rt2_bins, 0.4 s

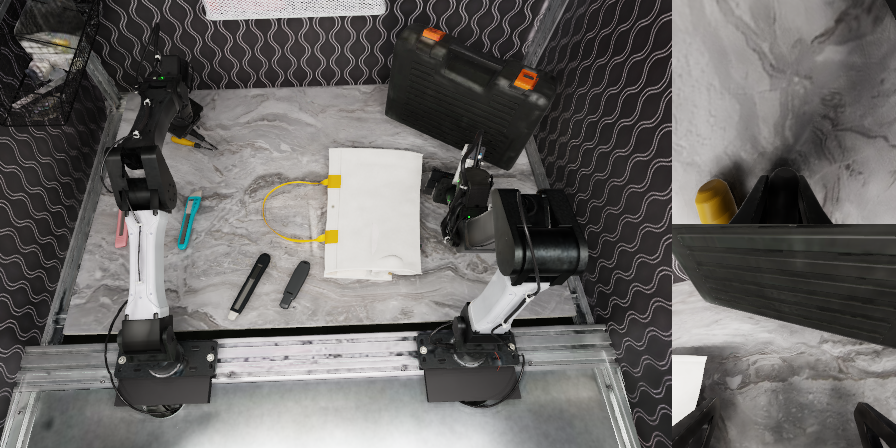R 393 -329 65, 90 -10 -43, -18 -97 -16, 95. L 607 353 21, 37 24 -90, 81 -55 19, 21. Camera -163 -41 885, 47 -1 -88, -3 -100 -1

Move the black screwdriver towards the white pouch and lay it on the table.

0 128 128 128 128 128 128 0 115 122 153 128 129 128 233
